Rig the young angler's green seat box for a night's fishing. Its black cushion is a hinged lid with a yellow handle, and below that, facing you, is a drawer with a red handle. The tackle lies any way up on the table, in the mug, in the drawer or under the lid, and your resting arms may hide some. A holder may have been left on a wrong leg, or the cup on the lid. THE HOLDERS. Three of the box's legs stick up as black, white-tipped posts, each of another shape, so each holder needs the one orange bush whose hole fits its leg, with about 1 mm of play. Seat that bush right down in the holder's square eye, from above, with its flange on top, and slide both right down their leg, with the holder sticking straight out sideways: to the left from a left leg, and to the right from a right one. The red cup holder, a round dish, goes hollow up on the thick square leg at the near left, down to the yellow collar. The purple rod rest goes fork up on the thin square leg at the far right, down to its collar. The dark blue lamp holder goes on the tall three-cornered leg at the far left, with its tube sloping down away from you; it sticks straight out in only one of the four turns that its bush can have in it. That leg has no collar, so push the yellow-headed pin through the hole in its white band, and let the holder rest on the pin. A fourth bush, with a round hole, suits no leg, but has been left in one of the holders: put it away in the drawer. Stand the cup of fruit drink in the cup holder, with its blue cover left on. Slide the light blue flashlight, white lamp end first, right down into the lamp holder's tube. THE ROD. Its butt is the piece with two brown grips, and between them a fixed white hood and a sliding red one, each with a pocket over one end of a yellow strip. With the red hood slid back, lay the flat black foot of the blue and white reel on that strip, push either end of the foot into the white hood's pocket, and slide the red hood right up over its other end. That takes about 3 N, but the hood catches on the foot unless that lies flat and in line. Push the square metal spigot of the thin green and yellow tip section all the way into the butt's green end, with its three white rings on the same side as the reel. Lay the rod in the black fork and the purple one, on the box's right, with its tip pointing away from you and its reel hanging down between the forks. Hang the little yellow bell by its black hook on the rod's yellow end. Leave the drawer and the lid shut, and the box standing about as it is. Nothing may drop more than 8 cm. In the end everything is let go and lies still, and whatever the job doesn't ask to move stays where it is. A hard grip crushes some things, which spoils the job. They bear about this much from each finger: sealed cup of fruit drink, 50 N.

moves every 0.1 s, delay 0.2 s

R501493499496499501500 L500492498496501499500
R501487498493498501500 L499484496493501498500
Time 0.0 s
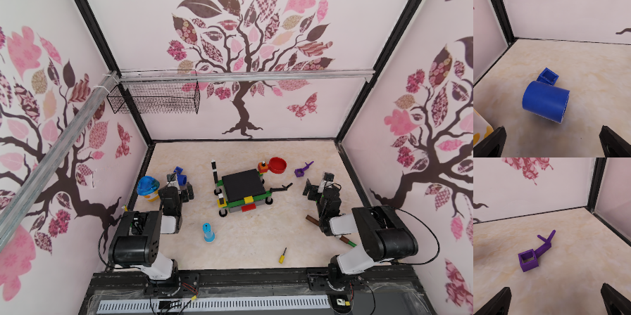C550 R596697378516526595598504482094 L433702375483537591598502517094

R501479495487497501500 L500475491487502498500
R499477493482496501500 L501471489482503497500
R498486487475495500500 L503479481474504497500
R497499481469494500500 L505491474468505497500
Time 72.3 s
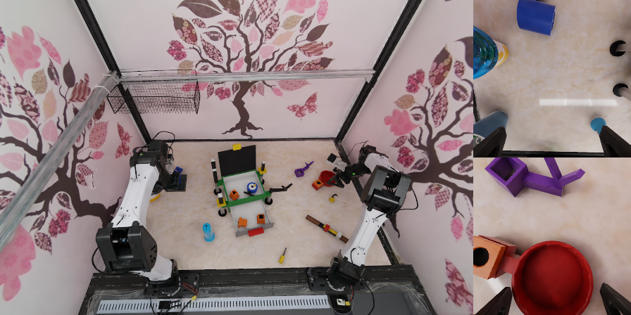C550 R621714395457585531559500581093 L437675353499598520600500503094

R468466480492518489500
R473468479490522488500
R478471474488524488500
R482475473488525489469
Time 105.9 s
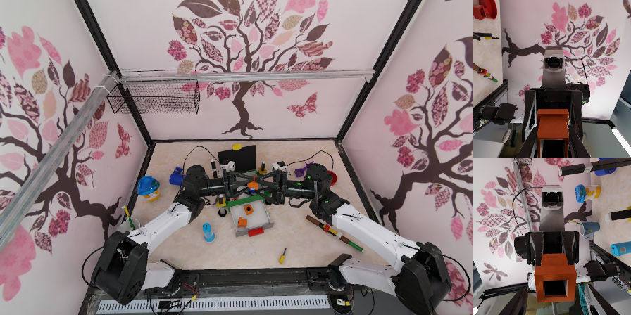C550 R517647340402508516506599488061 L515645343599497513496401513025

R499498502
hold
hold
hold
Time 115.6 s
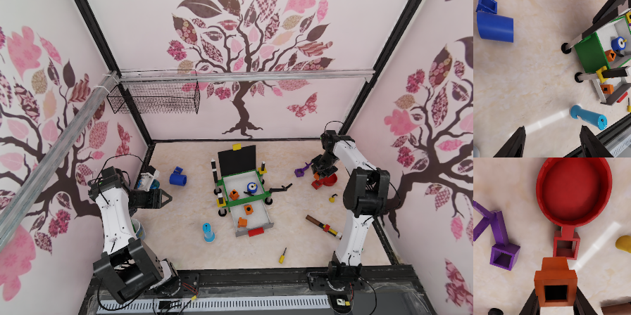C550 R599702387499600508557507418033 L434672340546579541589460478054

R507512487491503499490
R506510488492503499490
R504507490494502499490
R502502493496501499490
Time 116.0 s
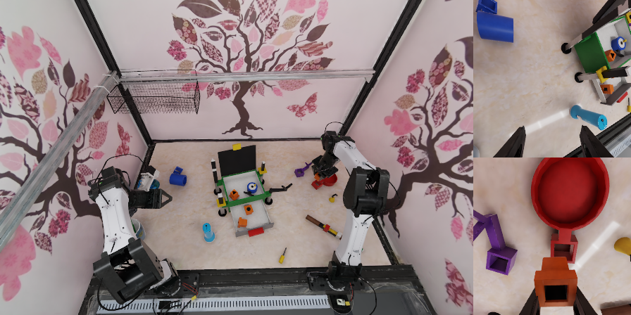C550 R601704386500600505556504417033 L434672340546579541589460478054

R501499496
R500499498
hold
R500498502
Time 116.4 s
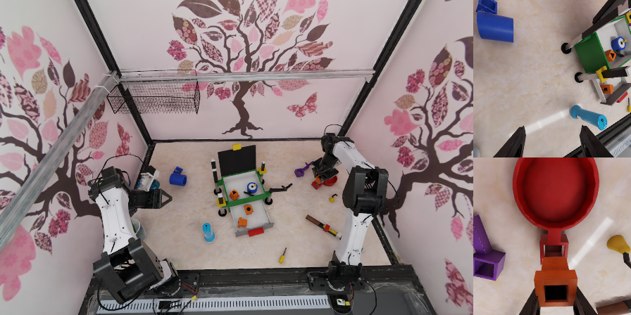C550 R601706384501600500555500417033 L434672340546579541589460478054

R500498502
R500498503
R500499503
R500499503
R500499502
R500499502
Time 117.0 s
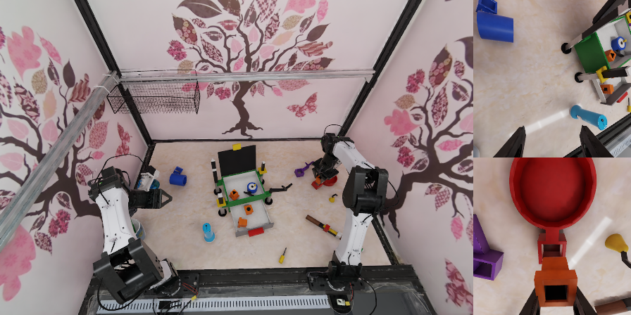C550 R601706383501600500555499416033 L434672340546579541589460478054

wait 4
R501505502501502500490
R502510503501504500490
R502513503500505500490
R502515500499504500490
R501515498499503500490
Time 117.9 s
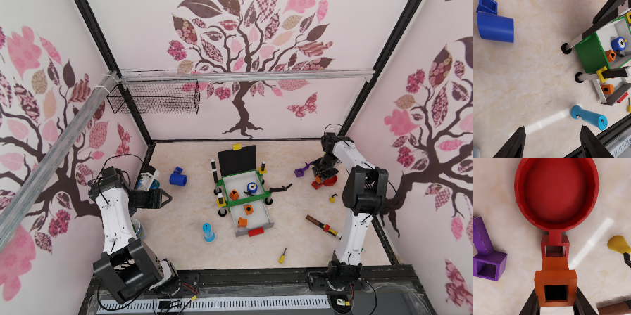C550 R602706385501600501554501416033 L434672340546579541589460478054

R501514497
R501510497
R502505497500501499490
R499502497501501499490
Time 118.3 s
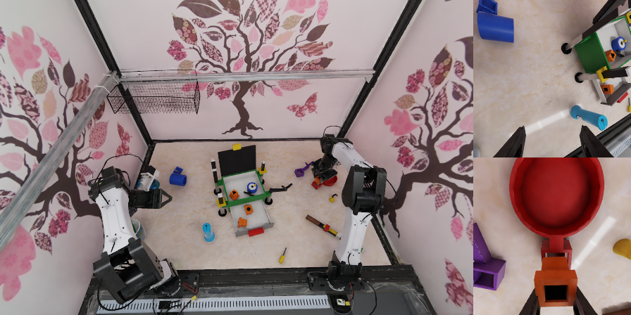C550 R602709385501600501552500415033 L434672340546579541589460478054

R496501496
R494501499501500500490
R493499503
R496499503
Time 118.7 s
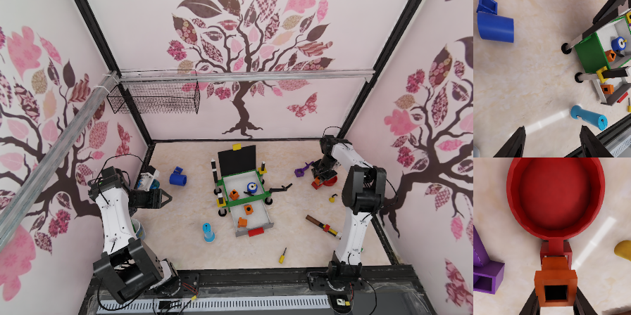C550 R602710385502600501551500414033 L434672340546579541589460478054

R498499503
R501499503
R504499503
R504500500
R502501497500498500490
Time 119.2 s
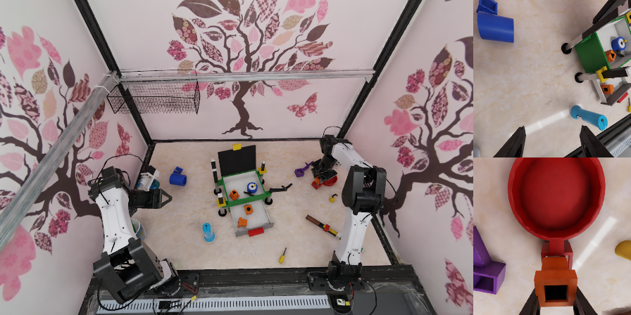C550 R602709386502600502551501414033 L434672340546579541589460478054

R500499496
R498498496501498500490
R496498499
R495499502
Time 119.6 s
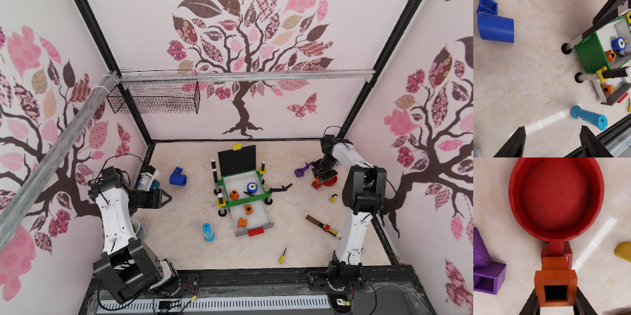C550 R602709386502600502551501414033 L434672341546579541589460478054

R495498502
R496498502
R496498502
R497501500
R498503499500500500490
R499505497499500500490
R499507495
R499507495
R498507495
R498505496
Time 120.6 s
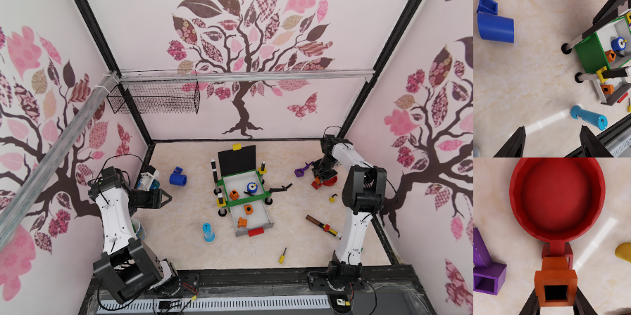C550 R602710386502600502551501414033 L434672341546579541589460478054

R498505496
R499505496
R499505495
R499505495
R499505495
R497503495
R495501494499498500490
R494500495
R493498496500499500490
R493499499
R492500502
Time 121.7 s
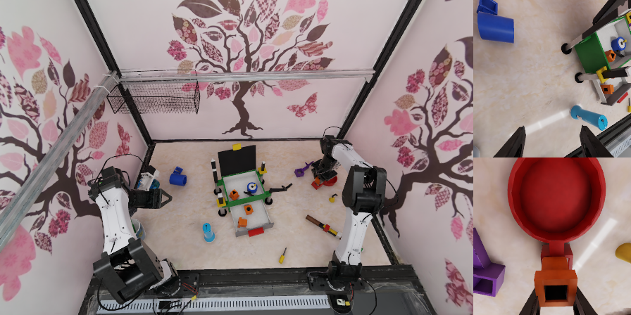C550 R602710386502600503551501414033 L434672341546579541589460478054

R494500501
R496500500498499501490
R501500500
R504500500
R505500497
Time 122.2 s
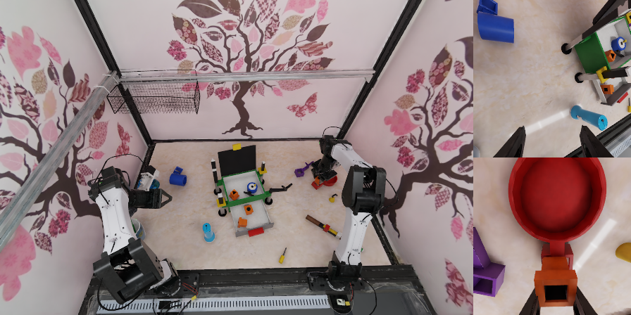C550 R602710386503600502552500414033 L434672341546579541589460478054

R505499495500499501490
R503498495501500501490
R501497496
R499498499
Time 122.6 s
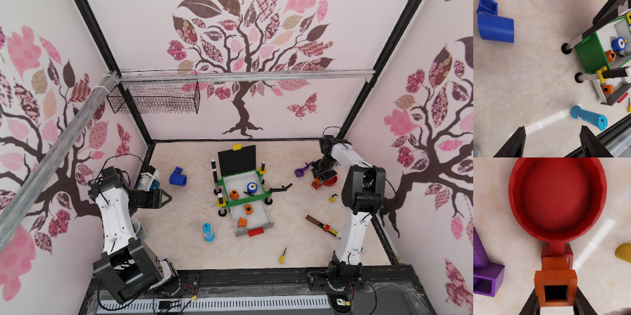C550 R602710386503600502552500415033 L434672341546579541589460478054

R498498501
R497498502
R497498502
R498498502
R498501500
R498503498499501501490
R497504497
R497504497
R498504497
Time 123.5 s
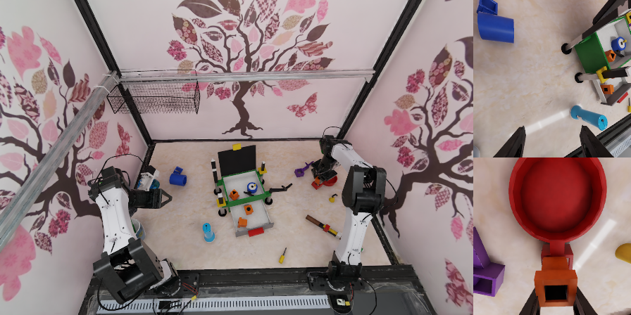C550 R602710386503600503552501415033 L434672341546579541589460478054

R498504497
R498504497
R498504497
R498504497
R498504497
R498504497
R498504498
R499503498501500500490
R499506498
R499509497500500500490
R499512498
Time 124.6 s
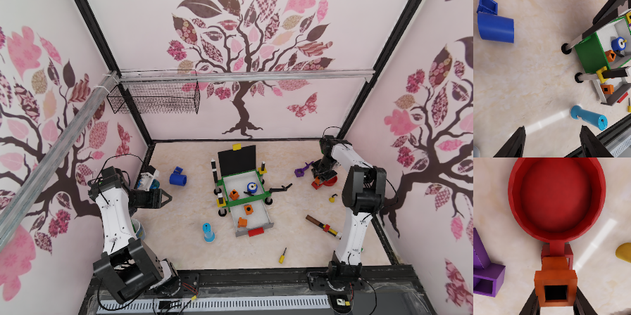C550 R602710386503600503551501414033 L434672341546579541589460478054

R499515497497500501490
R498515497
R499518497
R498521497497500501490
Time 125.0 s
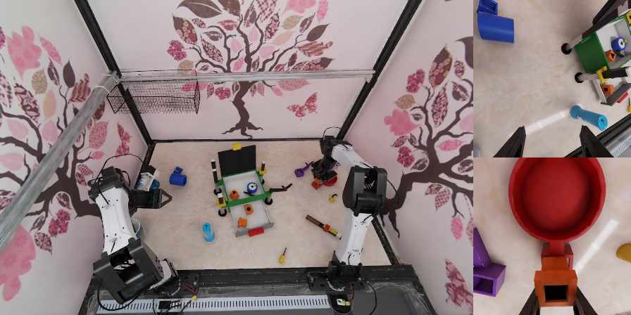C550 R602710386503600504551502414033 L434672341546579541589460478054

R498522497497500501490
R500500500500500500490
hold
R500500500
hold
R499497502
R499494503
R499491503
R499491503
R498492502500499501490
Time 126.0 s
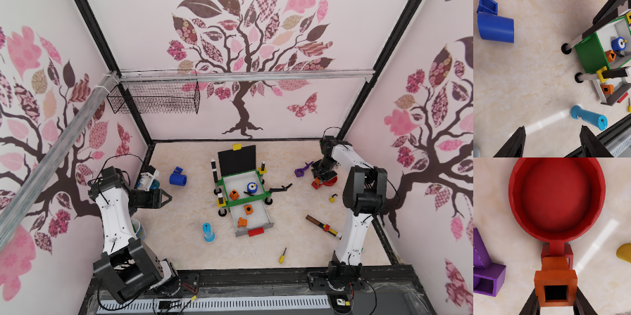C550 R602710386503600504551502414033 L434672341546579541589460478054

R497494501499499502490
R496494500499499503490
R495495500498498504490
R495494501499499503490
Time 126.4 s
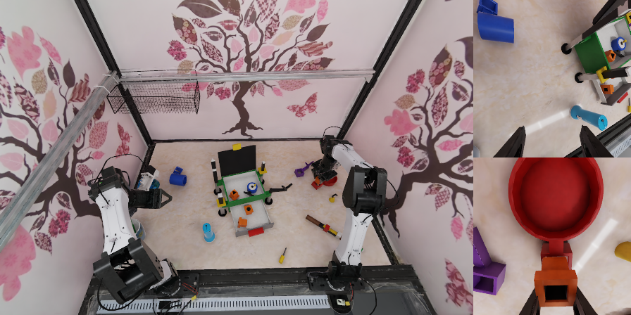C550 R602710385503600503551501414033 L434672341546579541589460478054

R496494502499499503490
R498496501499499501490
R501498499499500499490
hold
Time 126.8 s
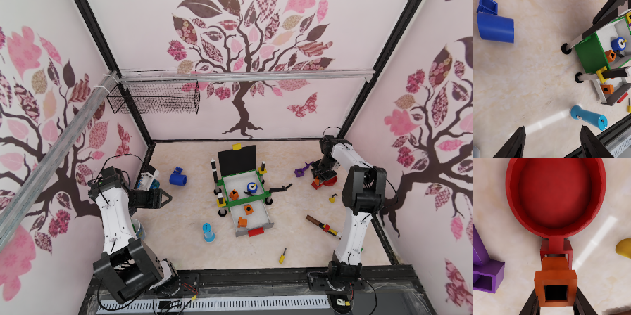C550 R601710385501600502551501414033 L434672341546579541589460478054

R501498499
R501498499
R501498499
R501498499
R501498499
R501498500
R501498499
R501498500
R500498501
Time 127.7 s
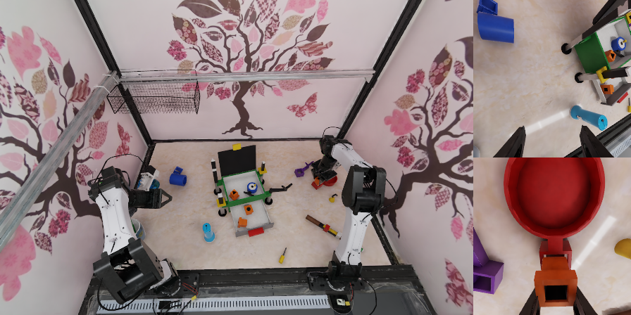C550 R602710385502600501551500414033 L434672341546579541589460478054

R500498501
R500498502
R500498502
R500498502
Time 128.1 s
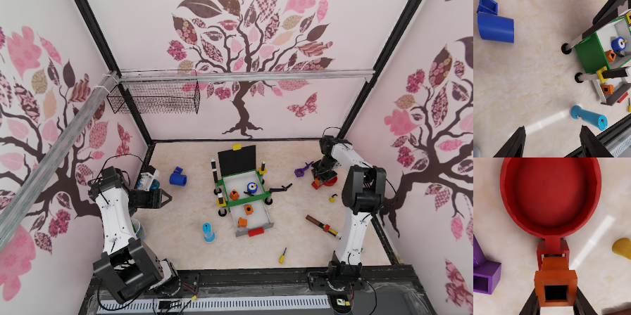C550 R602710384502600500551499414033 L434672341546579541589460478054

hold
hold
hold
hold
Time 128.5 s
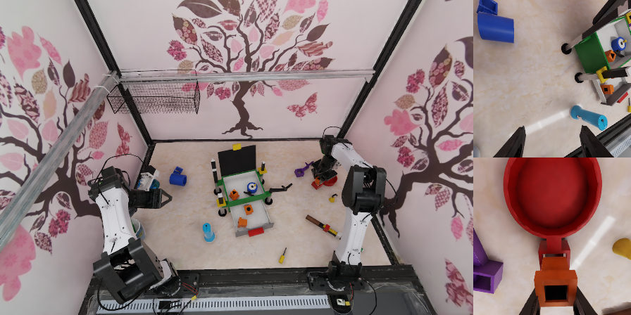C550 R602709385502600501551500414033 L434672341546579541589460478054

R499504501
R498507502501499501490
R500505502
R502502501502500501490
R499500500502500501490
R496498499503500501490
R495500502
R495501504501501501490
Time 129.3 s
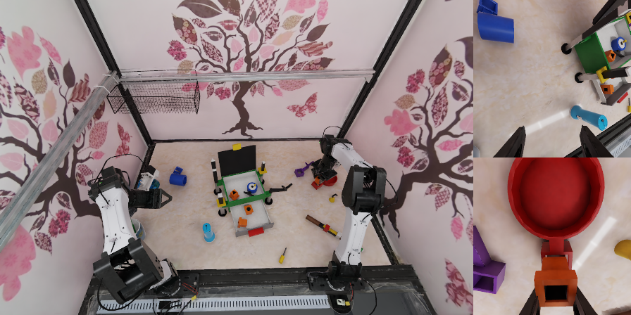C550 R602709385502600502551501414033 L434672341546579541589460478054

R498500505
R500500504500501501490
R505502502
R509503500
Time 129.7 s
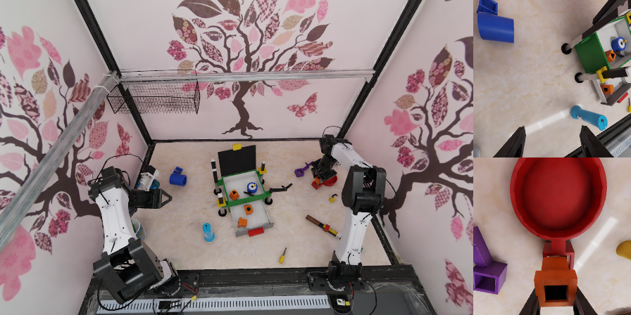C550 R602709386502600503551501414033 L434672341546579541589460478054

R509502497500500501490
R508500494501500501490
R503500494
R498499494
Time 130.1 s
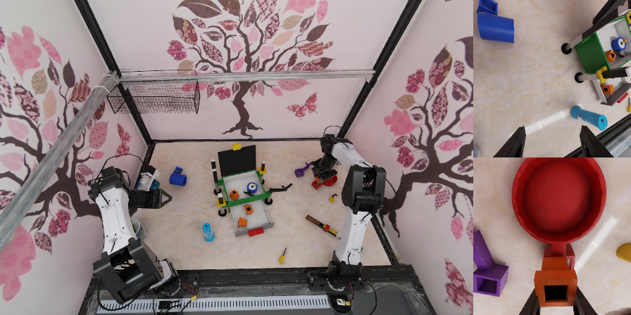C550 R603709387502600502550501413033 L434672341546579541589460478054

R496498498
R494499500
R495500502
R495500502
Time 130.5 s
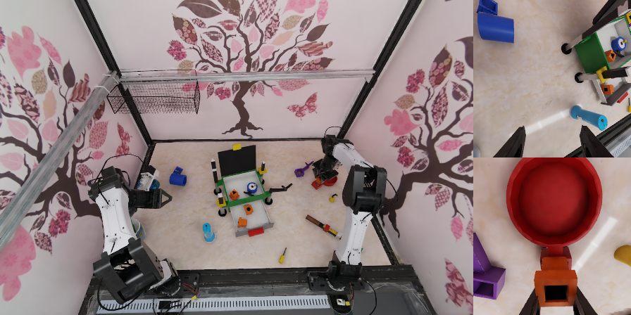C550 R604710386502600502550501413033 L434672341546579541589460478054

R495500502
R494502499500499501490
R493504497
R493505495498498501490
R494505494
R495505494
R496505495
R496505494
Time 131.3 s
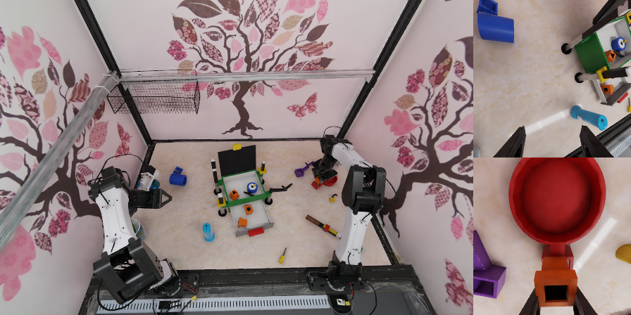C550 R603710386503600502551501414033 L434672341546579541589460478054

R496505494
R496505494
R496505495
R497505495
R497505495
R498503497499500501490
R499501499
R500499501500500500490
R501496502501499500490
R501496503
R501494503
R502491504502499499490
R500491502502499500490
R498491499501499501490
R497490497
R495490495501499502490
R494490493
R495490493
R496490496
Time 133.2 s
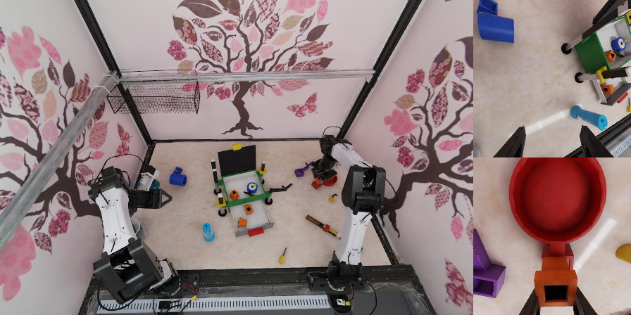C550 R602710386503600502551500414033 L434672341546579541589460478054

R499492500501500501490
R501493502
R501495502501500500490
R501494502
